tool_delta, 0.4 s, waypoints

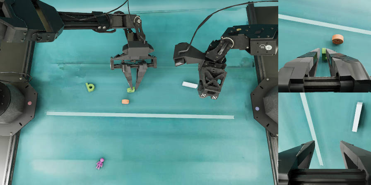R 196 611 178, -8 94 -34, 21 35 91, 36. L -23 651 206, 1 51 -86, -98 -15 -10, 6. Camera 692, -1 96 27, 100 1 0

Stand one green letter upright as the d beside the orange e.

R500500500500500500501 L512489500498501520494
